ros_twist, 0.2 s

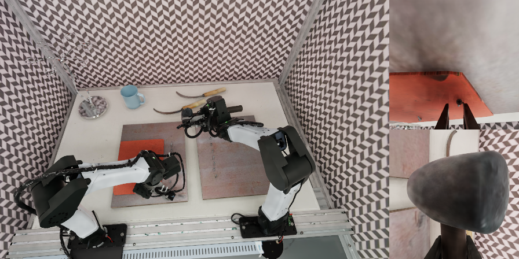R 447 -89 122, 70 40 -59, 61 8 79, 24. L 170 151 39, 17 35 -92, -90 44 0, 16. Camera -97 -43 847, 54 -2 -84, -5 -100 -1

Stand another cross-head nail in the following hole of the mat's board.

right_twist: {linear: {x: 0.000, y: 0.000, z: 0.000}, angular: {x: 0.00, y: 0.00, z: 0.00}}
right_gripper: {position: 0.000}
left_twist: {linear: {x: -0.001, y: -0.002, z: 0.000}, angular: {x: 0.00, y: 0.00, z: 0.00}}
left_gripper: {position: 0.016}
